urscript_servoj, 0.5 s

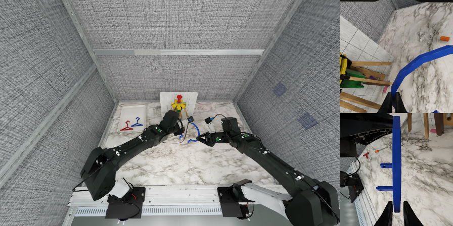R joints 17 69 47 -27 -43 3, 258 -105 189, 27 79 -55, 61 -58 -53, 16. L joints -42 90 66 -9 1 35, 346 -15 216, 62 -58 -53, -78 -40 -48, 7. Camera -57 67 796, 64 0 -77, 0 -100 0
servoj([0.2937, 1.2010, 0.8217, -0.4685, -0.7486, 0.0464]) # right
rq_move(210) # right
servoj([-0.7418, 1.5737, 1.1554, -0.1550, 0.0111, 0.6048]) # left
rq_move(237) # left

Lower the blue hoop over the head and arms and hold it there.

servoj([0.2947, 1.2010, 0.8217, -0.4681, -0.7475, 0.0466]) # right
rq_move(255) # right
servoj([-0.7418, 1.5744, 1.1554, -0.1550, 0.0102, 0.6044]) # left
rq_move(201) # left
